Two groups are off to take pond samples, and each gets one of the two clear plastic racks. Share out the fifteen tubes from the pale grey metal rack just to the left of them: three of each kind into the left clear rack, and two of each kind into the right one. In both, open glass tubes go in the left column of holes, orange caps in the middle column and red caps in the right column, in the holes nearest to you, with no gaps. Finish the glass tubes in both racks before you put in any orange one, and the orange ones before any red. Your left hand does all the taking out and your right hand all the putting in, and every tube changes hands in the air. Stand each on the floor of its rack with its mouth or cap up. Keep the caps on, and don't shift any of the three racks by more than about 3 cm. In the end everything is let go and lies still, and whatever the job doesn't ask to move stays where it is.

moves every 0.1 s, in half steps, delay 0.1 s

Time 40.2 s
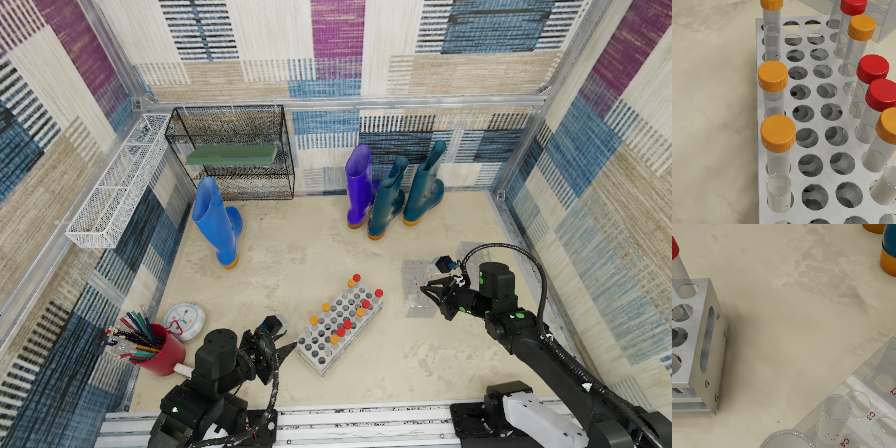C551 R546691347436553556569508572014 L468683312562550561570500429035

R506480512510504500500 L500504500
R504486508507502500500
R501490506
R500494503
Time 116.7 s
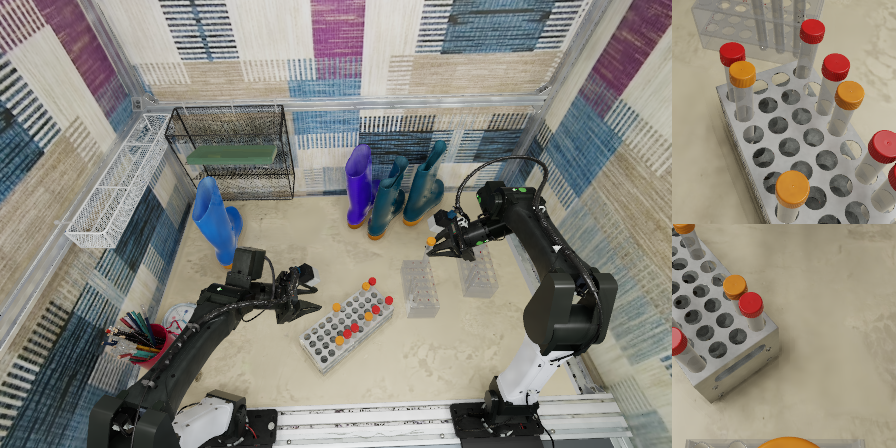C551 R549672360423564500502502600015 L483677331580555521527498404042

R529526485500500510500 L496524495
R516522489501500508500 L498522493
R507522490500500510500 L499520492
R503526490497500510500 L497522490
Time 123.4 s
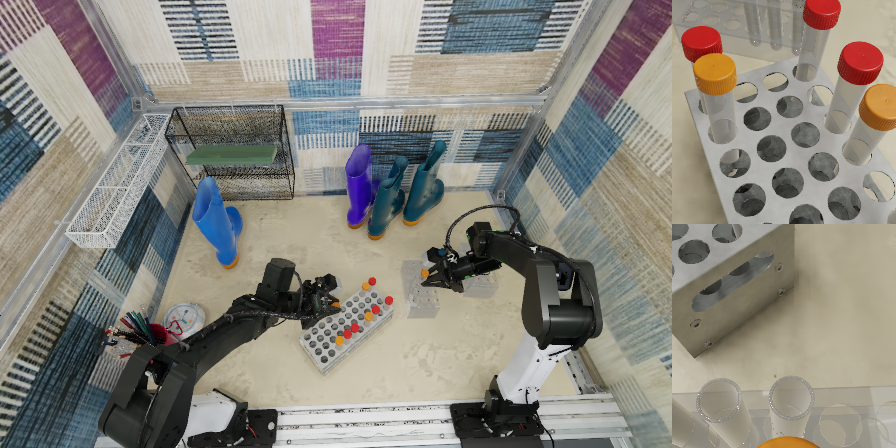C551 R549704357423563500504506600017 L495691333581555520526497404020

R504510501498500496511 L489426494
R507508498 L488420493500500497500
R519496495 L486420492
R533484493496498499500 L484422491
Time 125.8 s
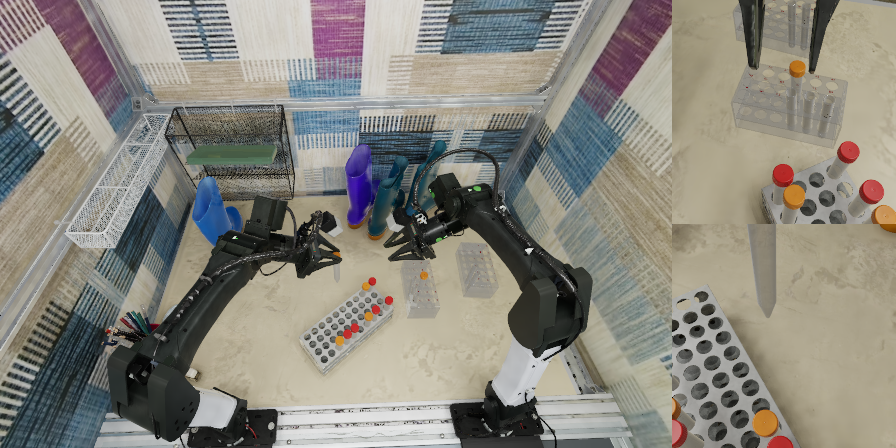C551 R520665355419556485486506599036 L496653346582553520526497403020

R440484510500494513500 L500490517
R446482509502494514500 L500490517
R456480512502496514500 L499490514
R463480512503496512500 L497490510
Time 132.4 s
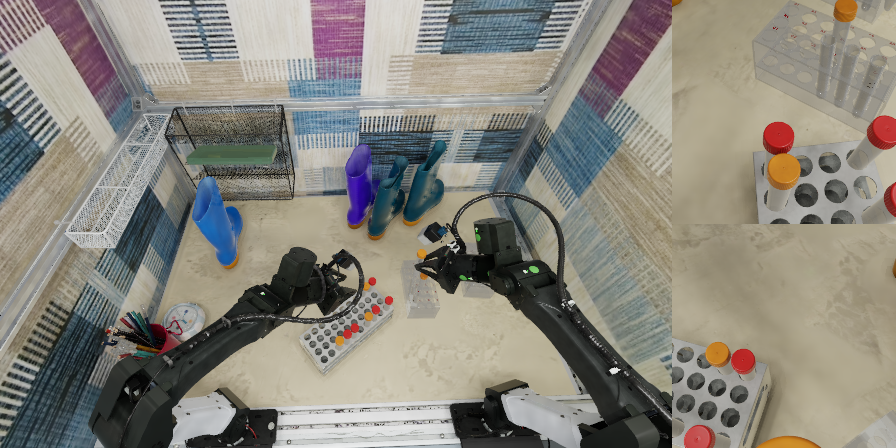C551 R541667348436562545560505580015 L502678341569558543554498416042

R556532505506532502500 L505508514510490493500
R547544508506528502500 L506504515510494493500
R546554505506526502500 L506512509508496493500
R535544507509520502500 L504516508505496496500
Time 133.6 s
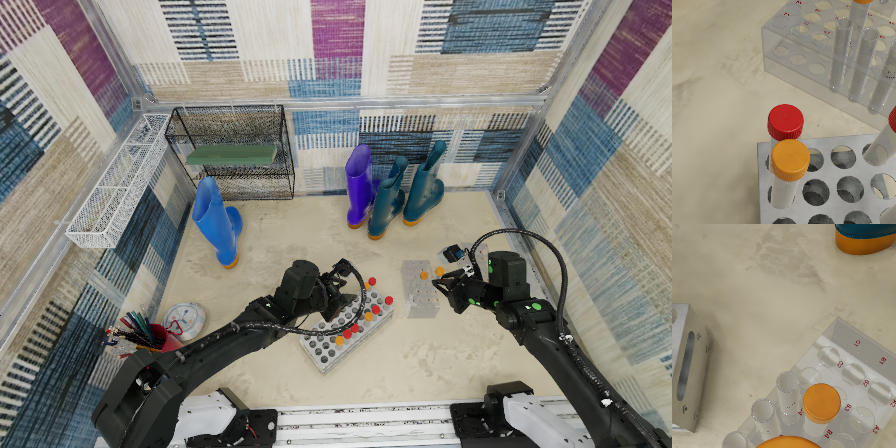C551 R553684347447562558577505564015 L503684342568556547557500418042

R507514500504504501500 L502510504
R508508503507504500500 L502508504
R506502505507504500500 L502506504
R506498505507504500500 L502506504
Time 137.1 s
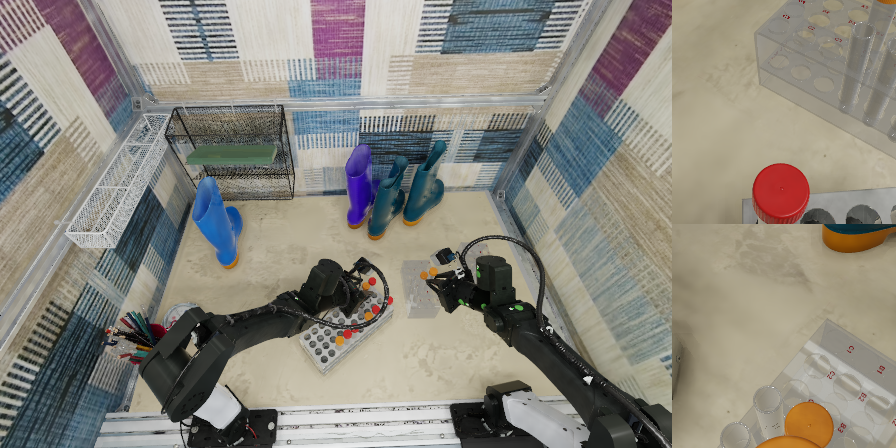C551 R552692352450560562579503562015 L514693348568556548558499419042

R491508498 L507490508
R493504500 L507492508
R493504500 L507492508
R493504500 L507492508
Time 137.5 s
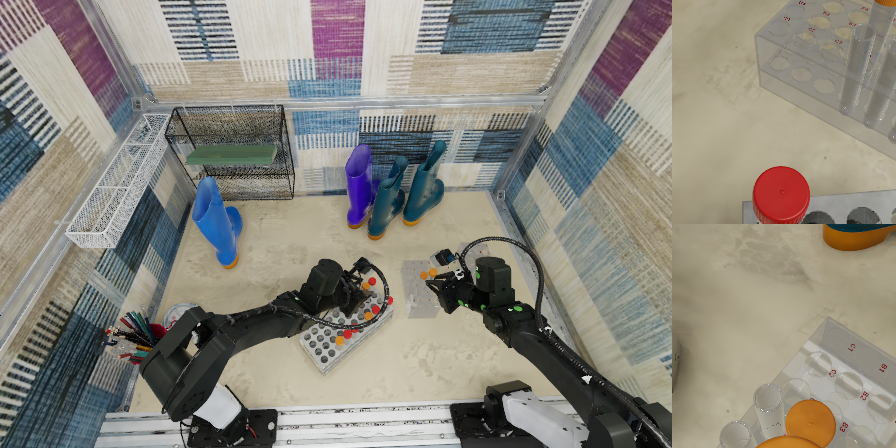C551 R551692352450560562579503562015 L514693349568556548558500419042

R491504498 L505488506
R494502498 L505488506
R496500499 L503492502
hold
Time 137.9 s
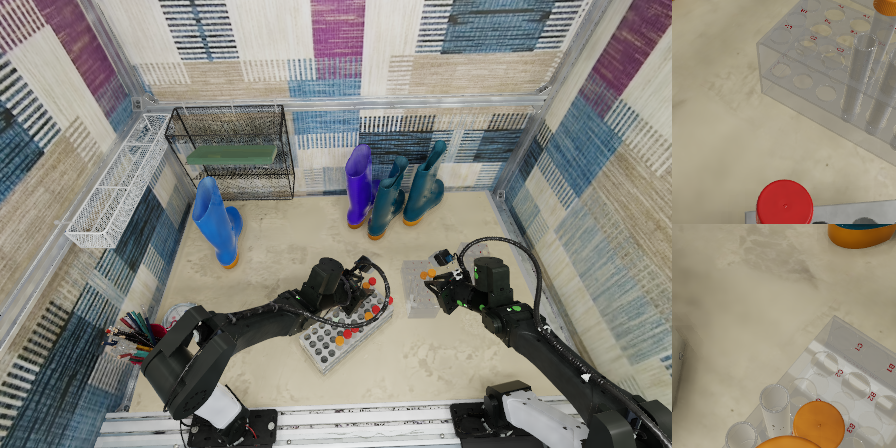C551 R551693352449561561578503562015 L515692349568555548558500419042

hold
hold
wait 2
R499508502 L500500500500500500474
R499516504502500497500 L500500500500500500474
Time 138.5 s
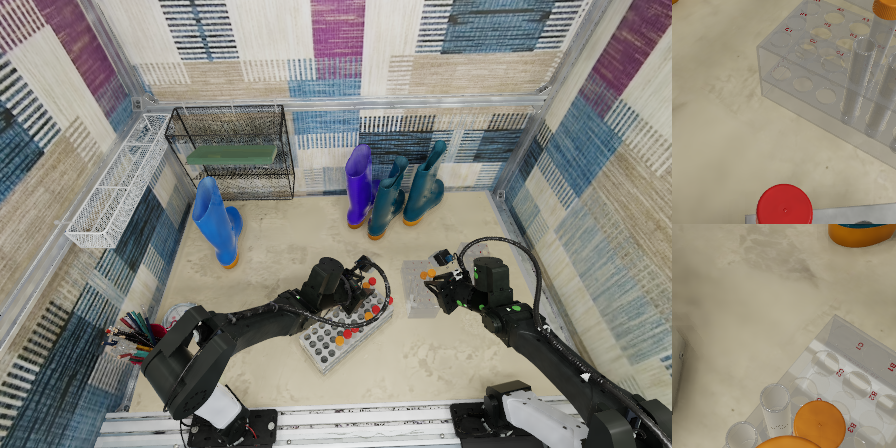C551 R551693352449561561578504562015 L515692350568555549558500419036

R499540504502500494500 L500500500498500499486
R499558504502500491500 L500498500
R500562503500500490500 L497496500500500493500
R502552504502500491500 L497494500500502487500
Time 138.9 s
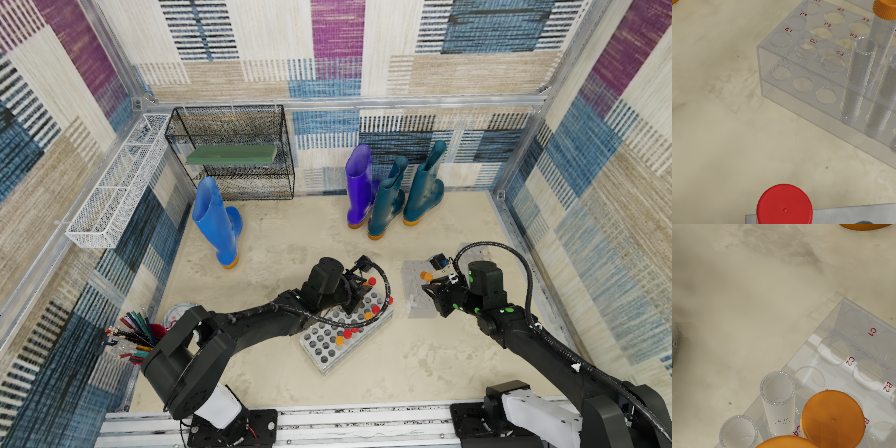C551 R550700352450563559578503562015 L515692350568555549558500419021

R502528507505500494500 L493494500500502483506
R501514506506500495500 L491500496499502482500
R501504506506500495514 L486502495498500486500
R502502501505500496512 L488500496497500490500
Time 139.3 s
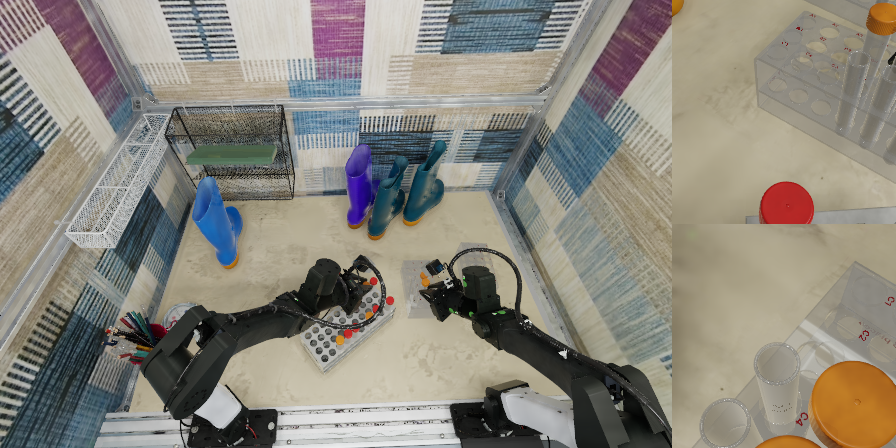C551 R550705352452565559579502562017 L515691350571550549558497418021

R505504496502498497508 L488488496498502493500
R506508492 L486480495
R515498476498498496500 L484464495497502498500
R522488464495498496500 L482448494
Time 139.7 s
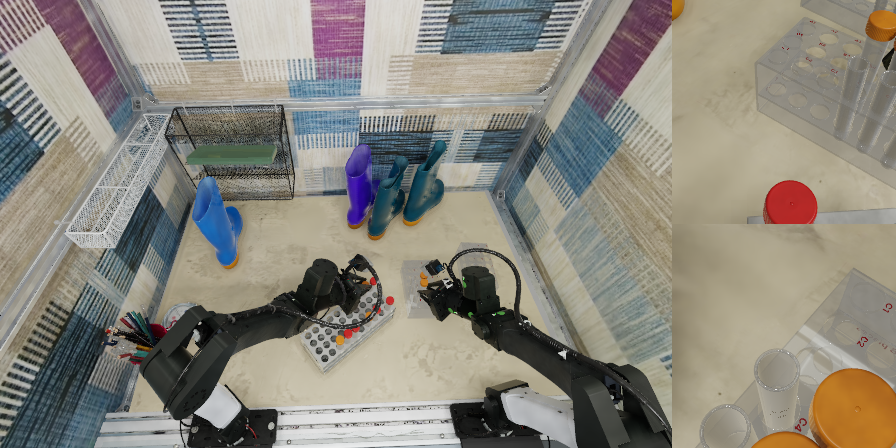C551 R550705352452564560579501562026 L514690350573549548557495418021

R523462457495494496500 L482430497
R519448455494490498500 L481424498
R489420469492476501500 L480426497
R462392484494464505500 L476430495493500502500
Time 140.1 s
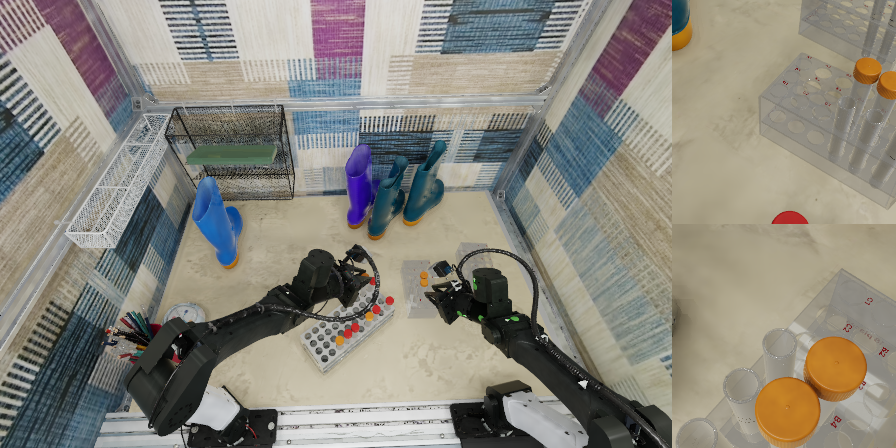C551 R553698348452563561578499562026 L514678350574547549557495418021

R449396491494460505509 L476442495492500504500
R447416487492460504509 L478452493492500504500
R450438480488460503505 L479462491492502504500
R460460477489466502500 L480476490494502505500
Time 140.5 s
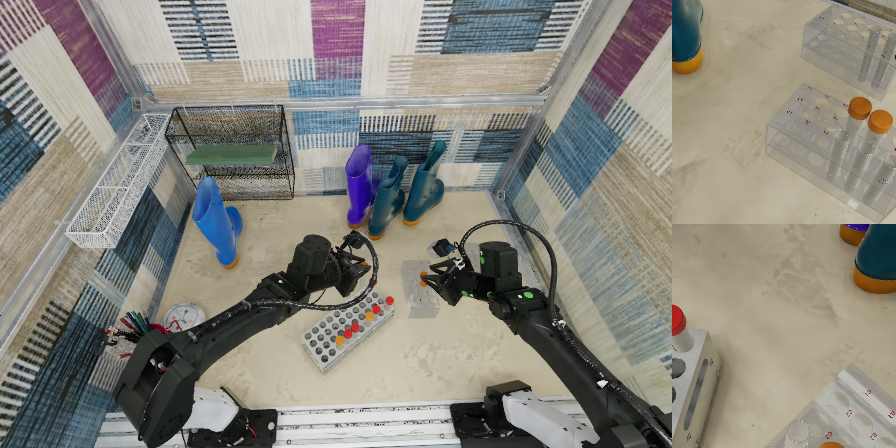C551 R546679351442561554568500573035 L512668351574547549558494419021

R450438483492462504500 L477462490495506504500
R440418487495454506500 L476444492499508502500
R425418496498446509500 L470430493502514501500
R424438495500444510500 L468430489502518501500
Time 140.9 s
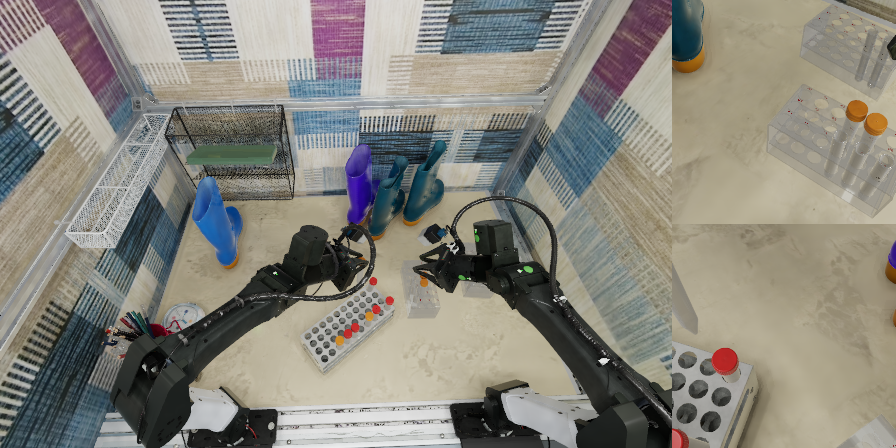C551 R538668352432560542554502584035 L510662352574549547557493418021

R424476485496442509500 L464450485500526503500
R425496483496440509500 L463466482499530504500
R425498486497440510500 L462486481500534507500
R425494486499440512500 L466496479500538507500
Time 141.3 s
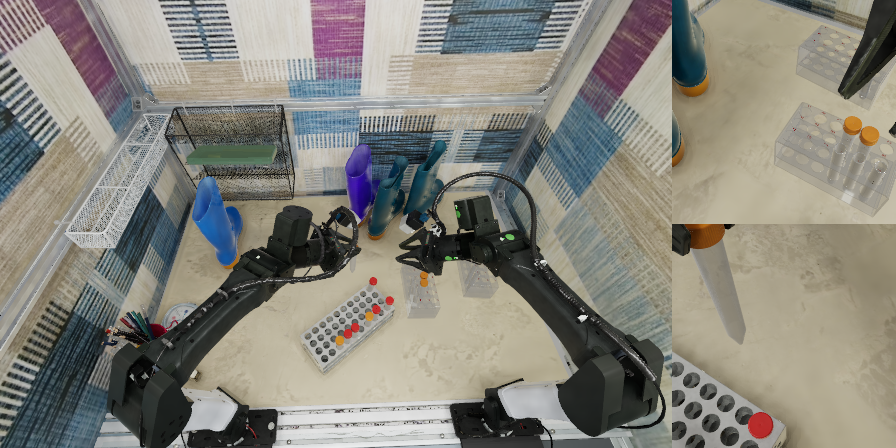C551 R526664355422558523531504595035 L505652353577547543550496414021

R427488487499440514500 L467508480498538506500
R434488485498444513500 L472516481495538506500
R453490479497456510500 L480516480496530505500
R464492475496462509500 L486510479496526502500
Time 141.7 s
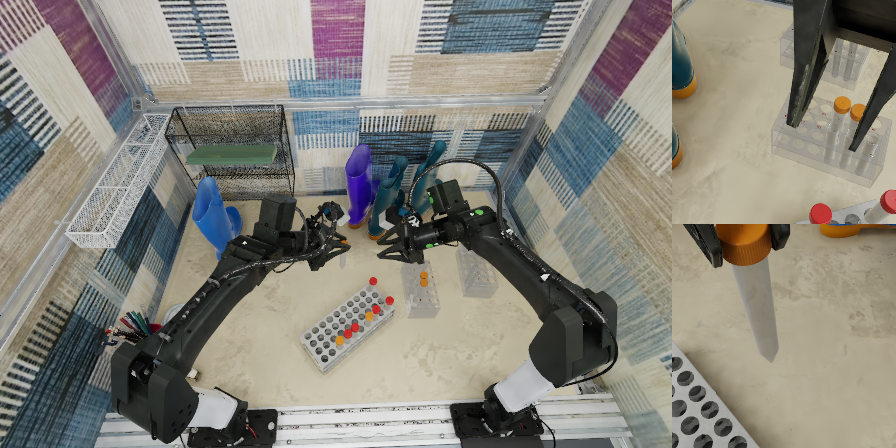C551 R514664357416555503506504600035 L500651354581549533538499408020

R469490474496466509500 L489506479497522500500
R470490480496470509500 L486504485497518500500
R475494481493474510500 L487506488496514499500
R480496480490478507500 L490506487494512501500
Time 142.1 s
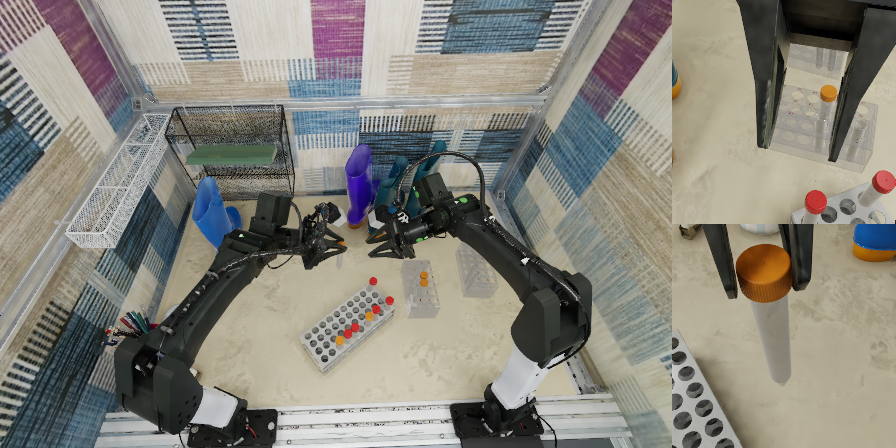C551 R509663357416553492492502600035 L498651353583550527531500405020

R483494482491480506500 L491506488494510501500
R484492485492482507500 L492504491496510499500
R485492486492484507500 L490504493494508498500
R486494485491486506500 L490504493494506498500
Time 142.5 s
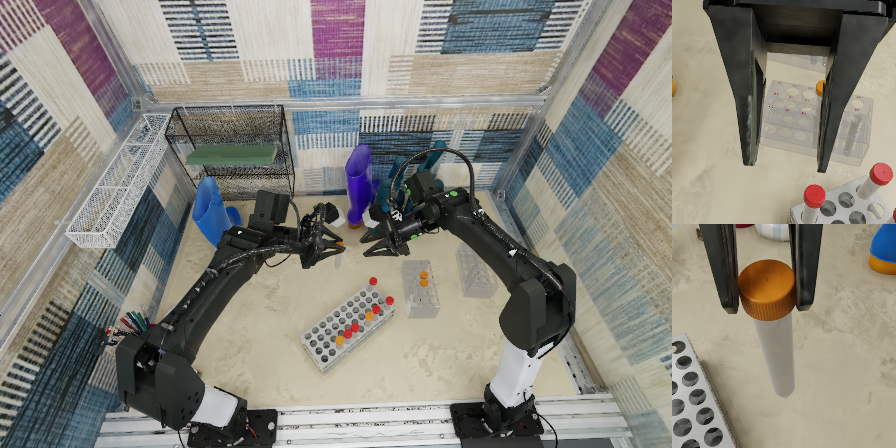C551 R506663358416552486484502599035 L497651352583550524528501404020

R491494486491488506500 L493504492494506498500
R496496482491490506500 L496502489494506498500
R499496482491492506500 L496502489494506498500
R500494483489494504500 L494502491494504498500
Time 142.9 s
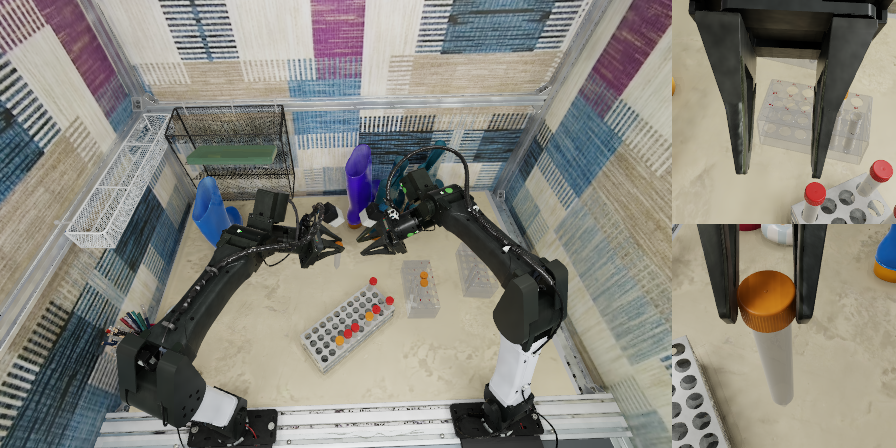C551 R504663358416552483481501598035 L497651353583550524527501404020

R500494483489494504500 L496504492494504498500
R500494483489494504500 L498504493494504498500
R500496487492496504500 L499504494
R500498490494498501500 L498502496
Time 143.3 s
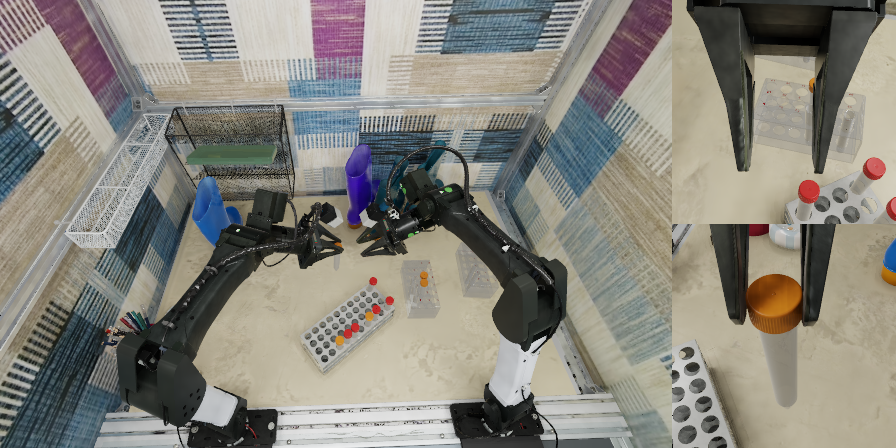C551 R504663357416550481480503598035 L497652352584550521525499403020

R501498496
hold
hold
hold
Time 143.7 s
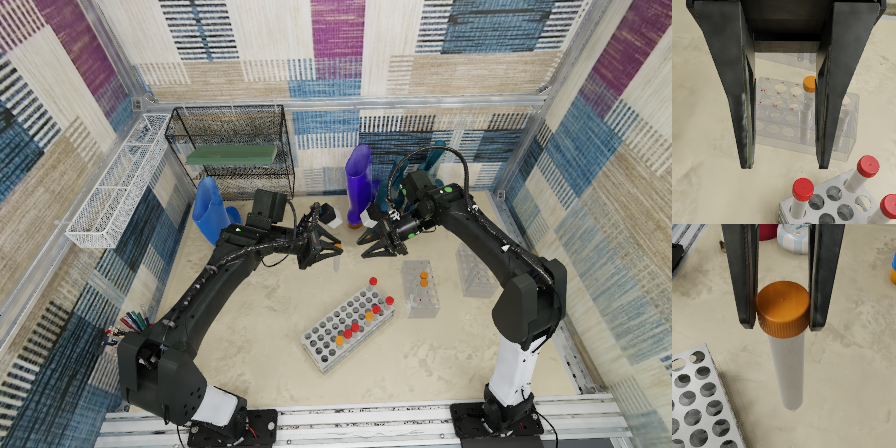C551 R504662355416549479479505598035 L496652351584550520525497403020

hold
R493510502502502494500
R488518503504502488500
R460524500505502484500
R437530497506504479500
R447526500505506484500
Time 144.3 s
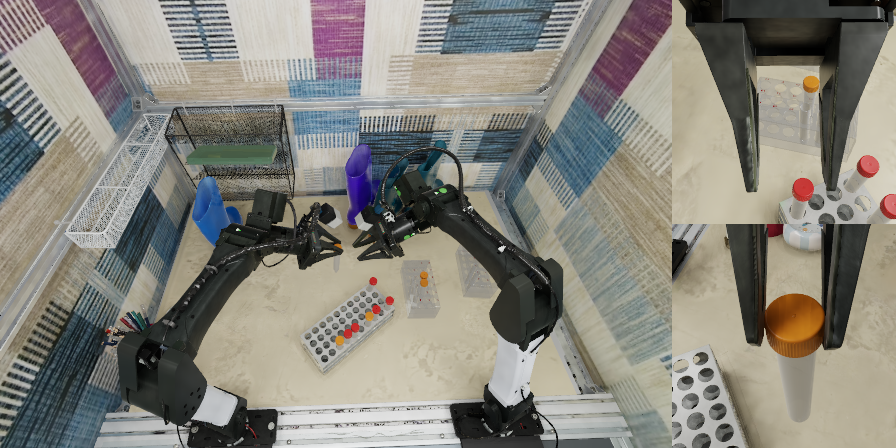C551 R500664353418552477477506597035 L496652351584550520525497403020

R452520504505508486500
R460514510504510491500
R470512513504510491500
R478510513503508492500
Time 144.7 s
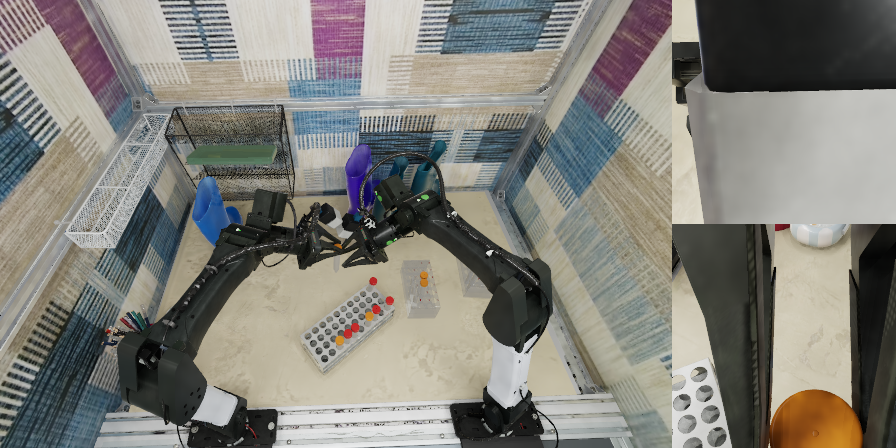C551 R492666350420556476475506597035 L496652351584550520525497403020

R489506514505508494500
R498504519504508495500
R501506516504508495500
R501506516505508496500
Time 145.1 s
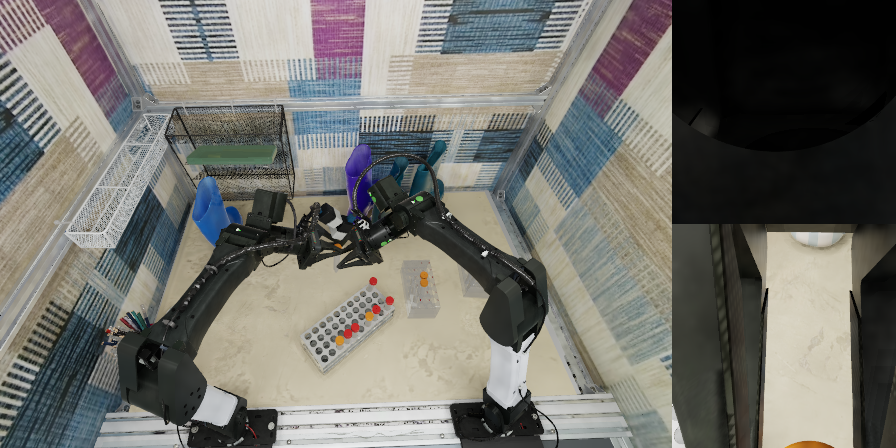C551 R490666350421556476476507597035 L496652351584550520525497403020

R501506516505508496500
R502506511504506495500
R504504505502504497492
R503504502501502498492
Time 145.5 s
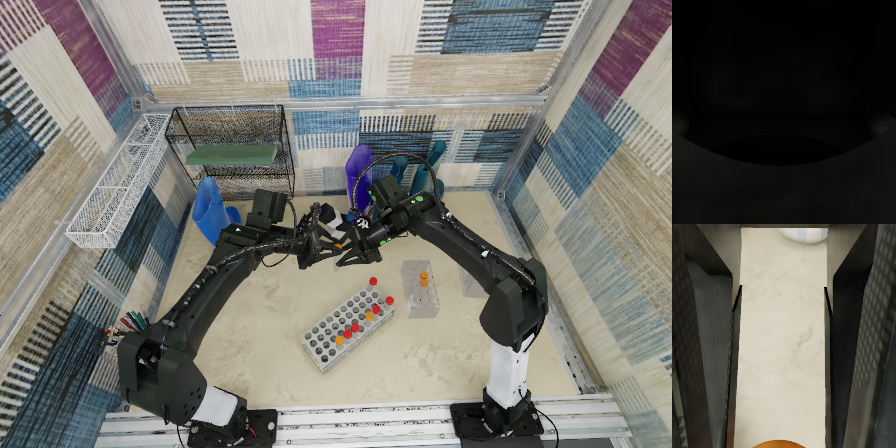C551 R490667352421558480478505598034 L496652351584550520525497403020

R503502500500500500478
R502500497500500500482
R502500497500500500490 L500498500500498500514
R502500497500500500495 L502498497500500500514
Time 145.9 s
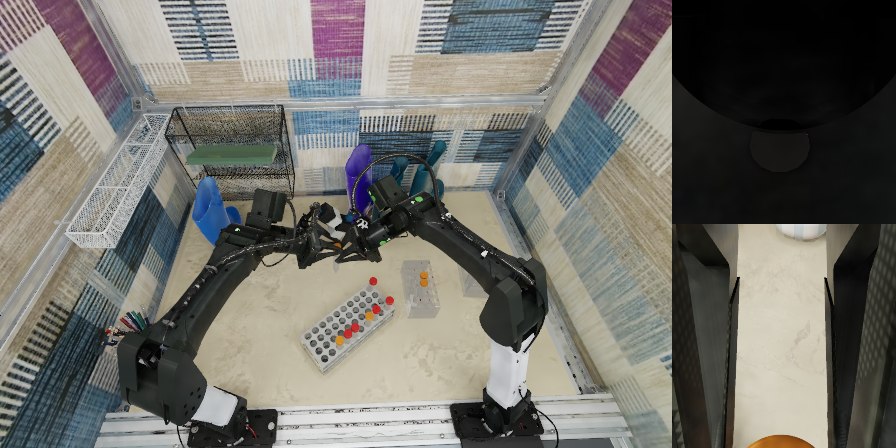C551 R490667353421558480479505598015 L496652352584550521525498403023

R507498498500500500495 L492494491500502500509
R510492500502498501495 L480488487
R522490504502504501505 L469486484
R532488504502508501500 L466484479
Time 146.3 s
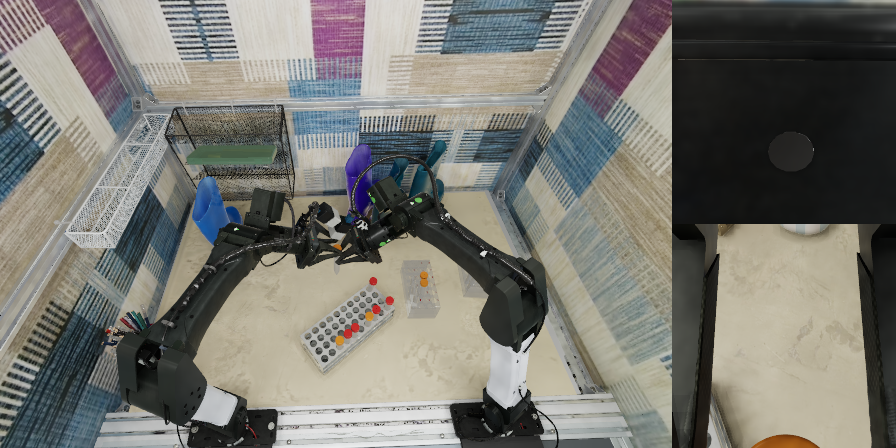C551 R490668352422559480479506598015 L495652352584550521526498403033

R558486499503524502500 L473494467500500500500
R575480497505536504500 L478506456
R586474492508546503500 L485530444
R581466499509550504500 L487550438496500502500
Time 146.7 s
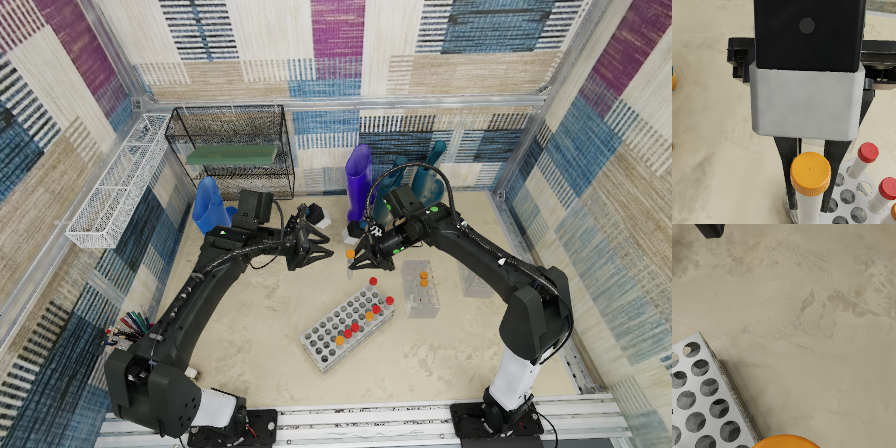C551 R500671350421560487491509599015 L490649348584549524527500404033

R554472508509538504500 L491548456
R556482510506538502500 L495546456496498502500
R563488510504542501500 L497548455499496502500
R555496507502536501500 L496546459498496503500
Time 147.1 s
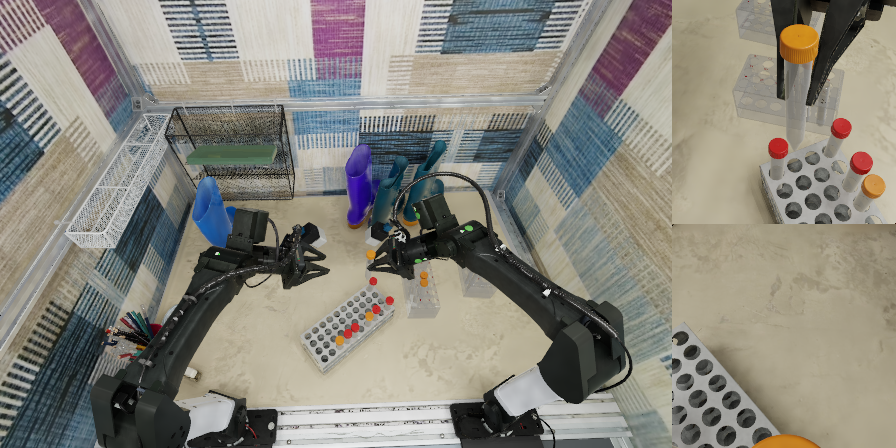C551 R511668348420560505511507599015 L488655341583550523527499404033

R562484504506538502500 L495548456498494503500
R568482504506542502500 L497550455498494503500
R556490505504534501500 L496550462496494505500
R563488503504538501500 L496550459496494505509
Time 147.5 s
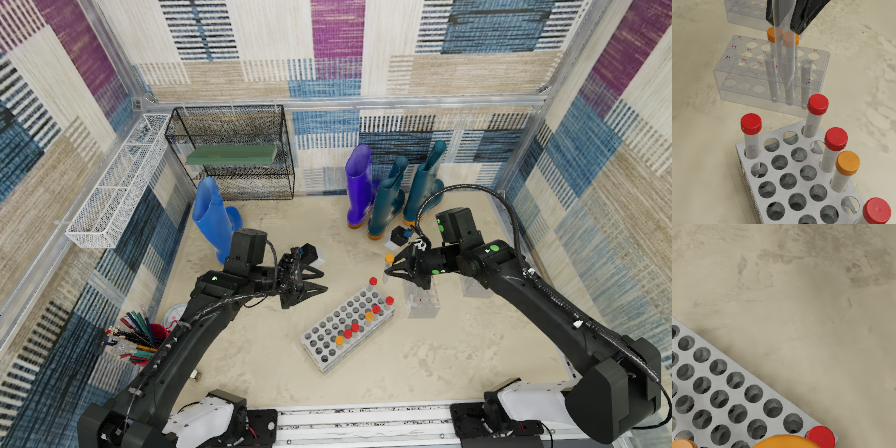C551 R522668346423561520530507595015 L487661332583551524528499404033

R568488504504540501500 L494552458498494503509
R559496502503534500500 L495552464496494505505
R563490500503538500500 L494554458496494505500
R570492498503542500500 L495554456496492505500
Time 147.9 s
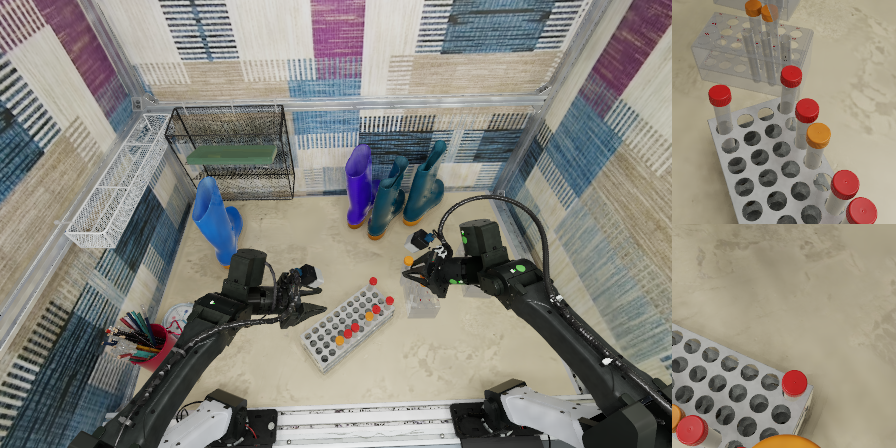C551 R531668345428561534546506588015 L486667325582551525530499405042

R560498500501534498500 L495552464495494504500
R567502498503538500500 L493552462495492504500
R571512499503540500500 L492556461496492505500
R560516500501534498500 L494554465496494505500
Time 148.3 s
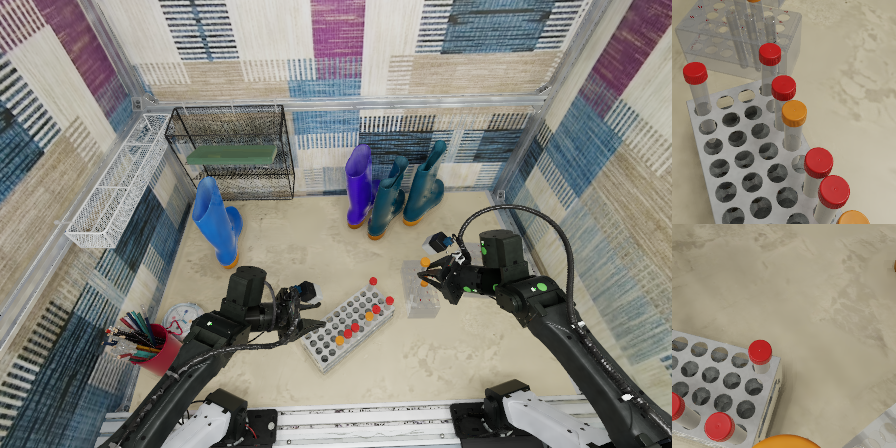C551 R541668343436560547562505579015 L486673319581552526531500405042

R553526503503530500500 L494548468496494505500
R546536505504526501500 L494544475495492504500
R545548504503526500500 L495548474494494505500
R532536507507518500500 L494540478495494504500
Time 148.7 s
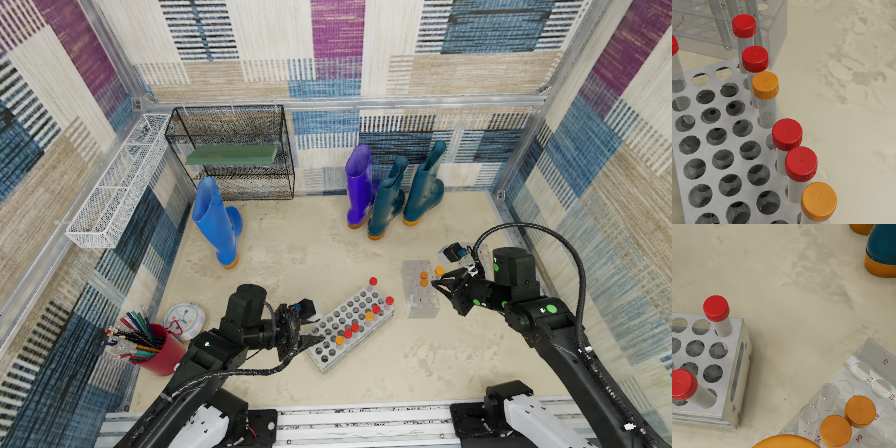C551 R550675341444562555573506568015 L485678312581552527532500405042

R519520515510512500500 L496534485496494505500
R512516517512508501500 L497534488496494505500
R508512516510506500500 L497532490495494504500
R508506516510504500500 L496530495495494504500
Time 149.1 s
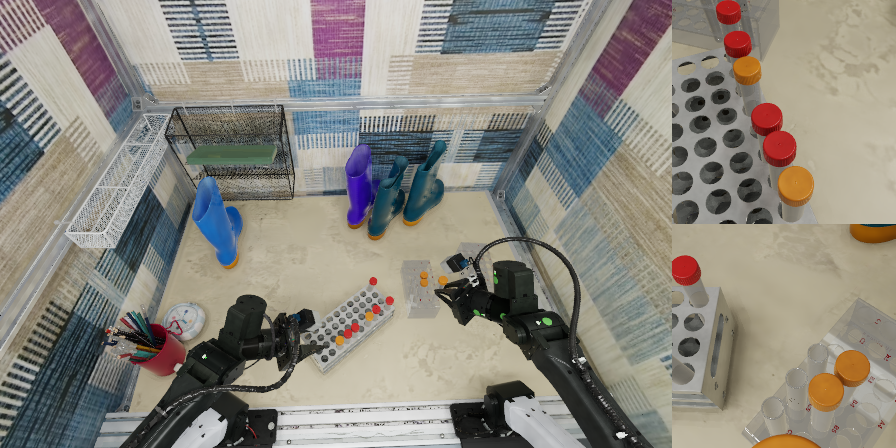C551 R553683340447563557577507564015 L485680309580552528532500405042

R507496518512504501500 L495526496495496504500
R505496516510504500500 L498524496496496505500
R503498512510502500500 L498526496496498505500
R503500512508502499500 L498528493496498505500
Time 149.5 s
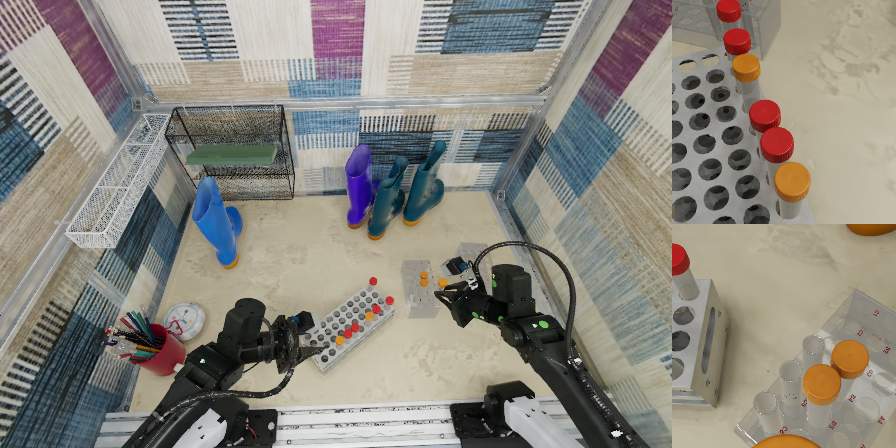C551 R553685340448563558577506563015 L485680308580552529533501406042

R503502510507502500500 L496528495496498505500
R503496512507502500500 L496526495496498505500
R502492511507502500500 L498526496495498504500
R503486512510502500500 L497526498495498504500
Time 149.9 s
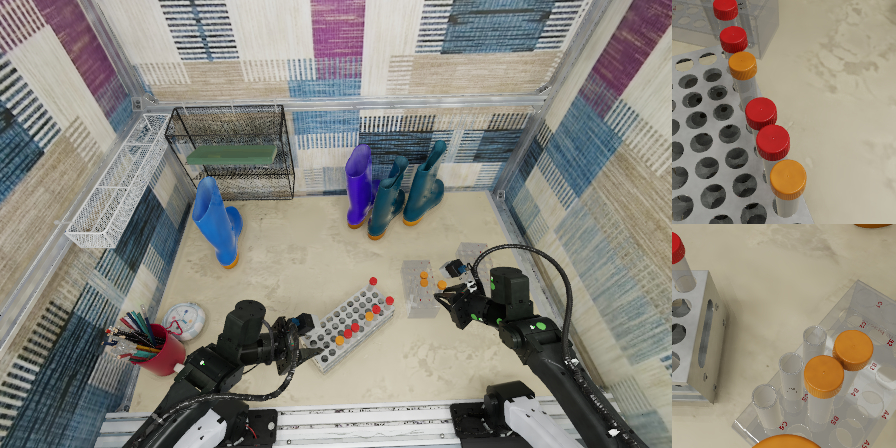C551 R553687340448563558577506563015 L485680308580552529533501406042

R503488512508502499500 L497526498495498504500
R502488511507502500500 L497524498495498504500
R502488511507502500500 L498518499
R502490511507502500500 L500508500
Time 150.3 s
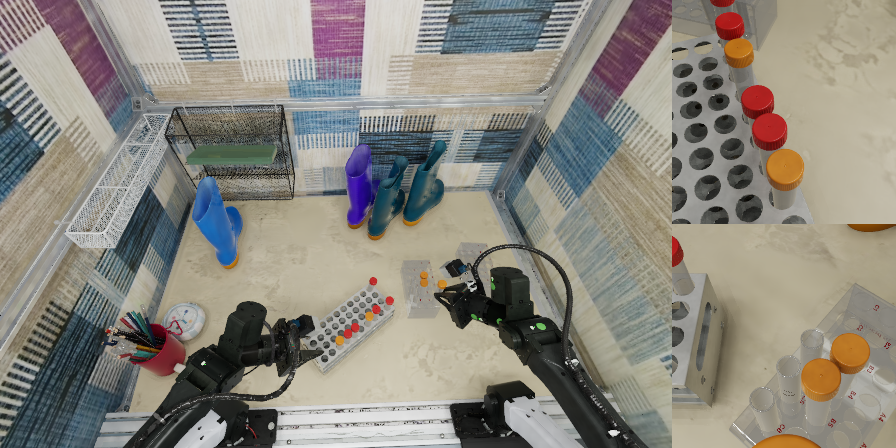C551 R554687341448562559578506563015 L484683308580553528534500406042

R501492508
R502496504
hold
hold
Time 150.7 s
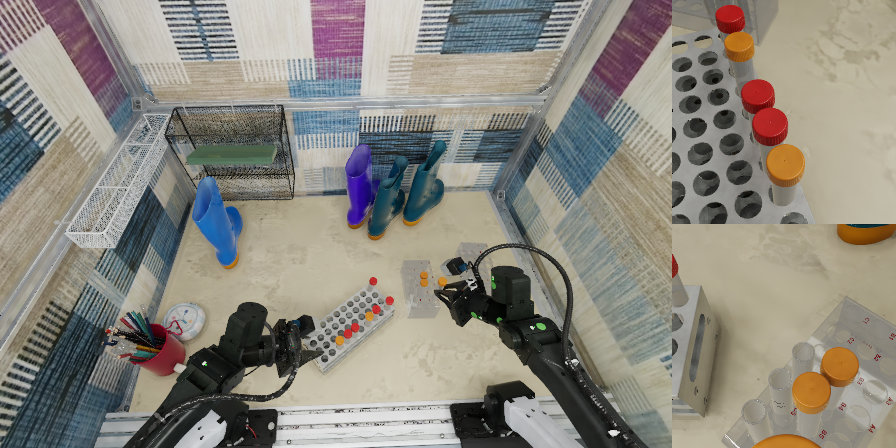C551 R554686342448560561578504562015 L484683308579554529534499406042

hold
R497500508 L505500504
R492498514 L508500506503498500500
R483498522 L519500512
R477498527 L526498515
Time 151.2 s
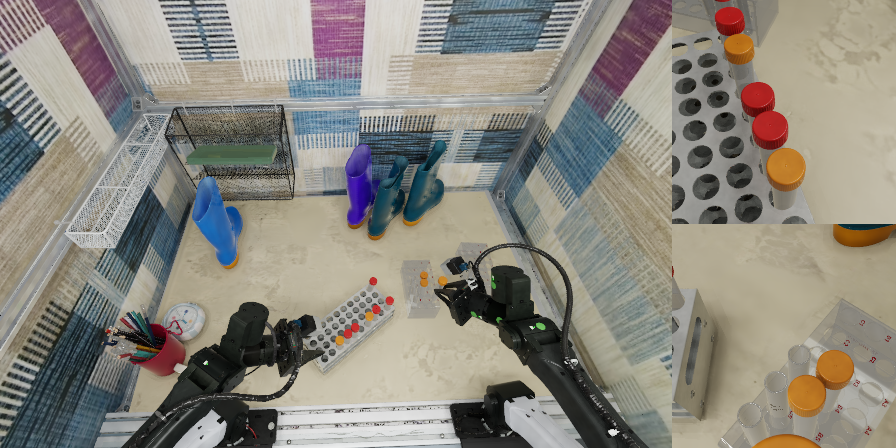C551 R554686343449560561579504562015 L485684308579554528534500406042

R479494521 L537502521
R487488518 L543504525
R492486511 L543506525504496495500
R491488508 L539510527504494495500
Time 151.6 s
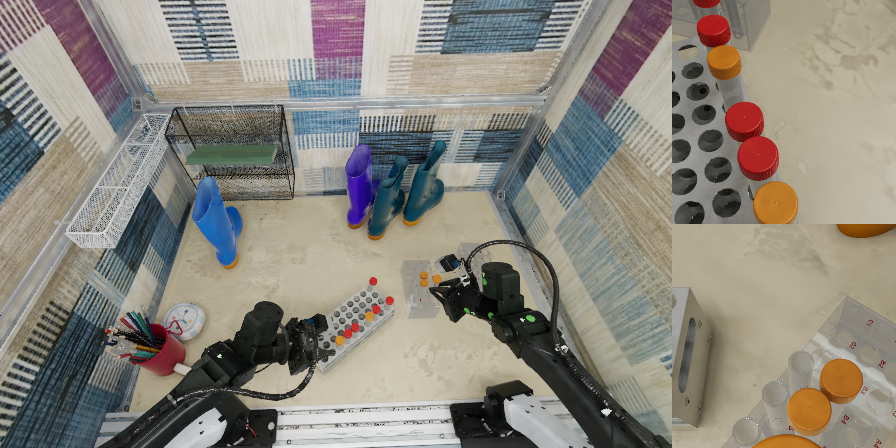C551 R552688345450562560579505561015 L491686309579555526532499405042

R491492506 L526502522506494495500
R493502502 L521502519506496495500
R492510501 L518500516506496495500
R493512500 L515504514
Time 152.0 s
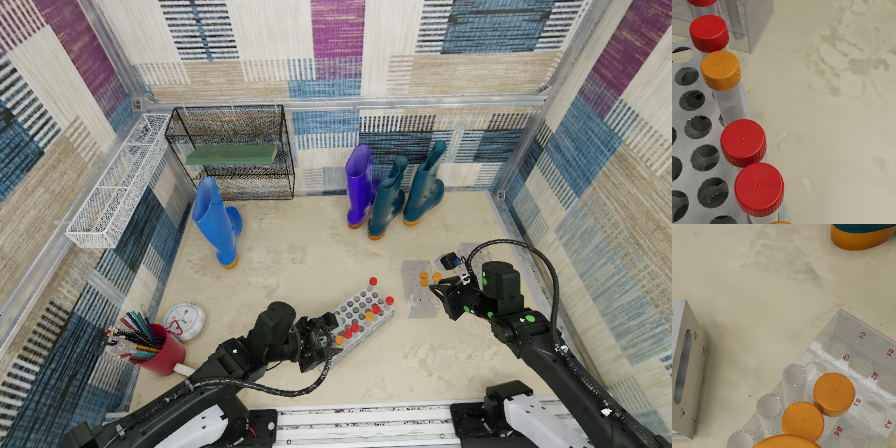C551 R552687346450560562579504561015 L495689311579555527533499406042

R493516500 L511508508
R493514500 L508506509
R493512500 L507504508
R493514500 L504506505
